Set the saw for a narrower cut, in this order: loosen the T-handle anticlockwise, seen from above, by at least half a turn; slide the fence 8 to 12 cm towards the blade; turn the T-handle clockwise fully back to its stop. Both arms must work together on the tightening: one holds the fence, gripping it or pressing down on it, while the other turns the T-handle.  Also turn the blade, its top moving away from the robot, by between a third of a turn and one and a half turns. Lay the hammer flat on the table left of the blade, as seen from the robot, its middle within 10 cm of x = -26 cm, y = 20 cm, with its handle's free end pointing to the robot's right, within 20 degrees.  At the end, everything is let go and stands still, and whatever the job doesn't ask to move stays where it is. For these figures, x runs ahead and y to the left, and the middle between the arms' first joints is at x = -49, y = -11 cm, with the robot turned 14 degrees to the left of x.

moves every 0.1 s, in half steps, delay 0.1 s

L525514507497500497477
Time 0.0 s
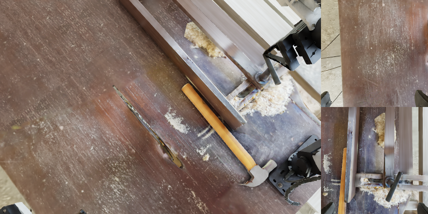C575 R558625316471590533576500565093 L451625224471589534576500565094

L552528515492500494477
L592546525487500490488
L613550528485496489500
L621556525484490488500
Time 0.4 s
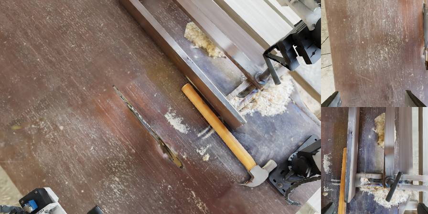C575 R558625316471590533576500565093 L465633230478593530581500559071

L620560522481484489500
L616564520479480488500
L615564518479478488500
L612566519479478488500
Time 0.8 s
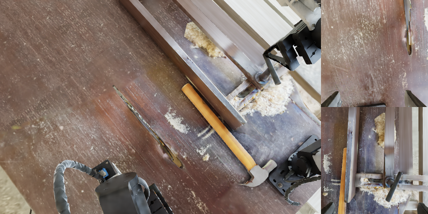C575 R558625316471590533576500565093 L485642236485596522583500556071

L613570521477478487500
L614570526477478487500
L616568531479480488500
L617568532480480486500
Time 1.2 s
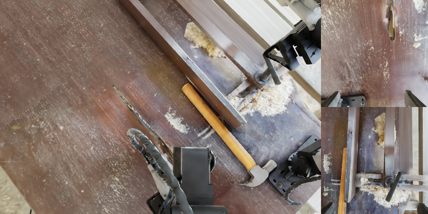C575 R558625316471590533576500565093 L507654241492599508582503557071

L623570530480482486500
L624568531481484485500
L629564535481486485500
L630560538483486484500
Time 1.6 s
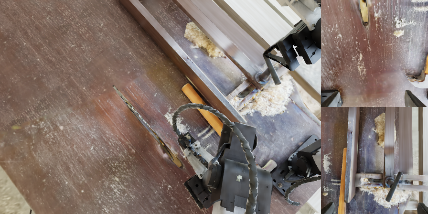C575 R558625316471590533576500565093 L528667247498600496581505558071

L632558539484488482500
L631562536488488488500
L631562536493490492500
L606550527495490496500
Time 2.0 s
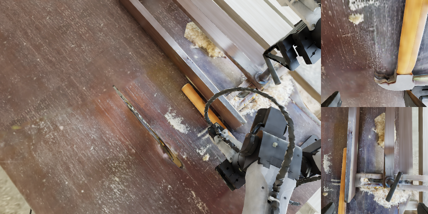C575 R558625316471590533576500565093 L549679254504599489580503559071

L579536519496490498500
L538514509498490499500
L514502504497490501500
L500498496497492503500
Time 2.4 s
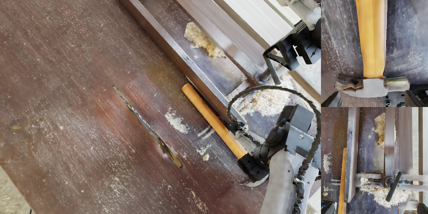C575 R558625316471590533576500565093 L559684257506599490580501561071

L496498494495494502500
L496498494495496502500
L496498494495496502500
L496498494495498502500
